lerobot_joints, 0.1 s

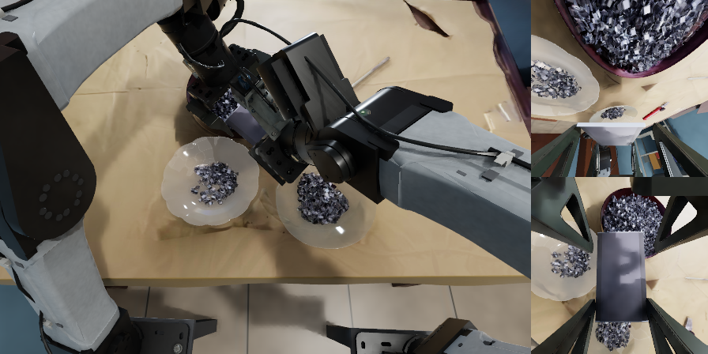R joints 38 86 59 -30 5 -15, 306 -4 130, 48 28 -83, 73 -65 21, 66. L joints -16 118 104 -75 23 -63, 365 53 124, -9 -39 -92, 73 -65 20, 92. Camera 59 1 549, 40 3 -92, 4 -100 -2
{"right_j1.pos": 38.3, "right_j2.pos": 85.5, "right_j3.pos": 59.5, "right_j4.pos": -30.2, "right_j5.pos": 4.6, "right_j6.pos": -14.9, "right_grip.pos": 72, "left_j1.pos": -16.4, "left_j2.pos": 117.8, "left_j3.pos": 103.6, "left_j4.pos": -74.5, "left_j5.pos": 23.5, "left_j6.pos": -63.1, "left_grip.pos": 100}

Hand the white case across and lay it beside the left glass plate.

{"right_j1.pos": 38.3, "right_j2.pos": 85.5, "right_j3.pos": 59.5, "right_j4.pos": -30.2, "right_j5.pos": 4.6, "right_j6.pos": -14.9, "right_grip.pos": 65, "left_j1.pos": -16.4, "left_j2.pos": 116.5, "left_j3.pos": 102.1, "left_j4.pos": -74.0, "left_j5.pos": 23.1, "left_j6.pos": -63.2, "left_grip.pos": 95}
